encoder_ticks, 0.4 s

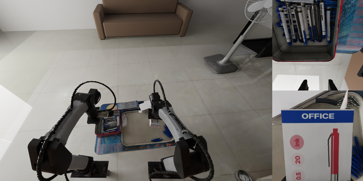R joints 13 84 63 -54 6 17, 300 -179 121, 27 -4 -96, -8 -100 2, 56. L joints -7 84 75 -81 0 73, 242 203 162, -1 0 -100, -99 -17 1, 30. Camera -53 -47 824, 64 0 -76, 1 -100 1
2195,3007,2763,1434,2115,2239,56,1970,3009,2896,1129,2046,2883,30

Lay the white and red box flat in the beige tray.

2179,2949,2599,1588,2066,2100,51,1970,3009,2896,1129,2046,2883,30
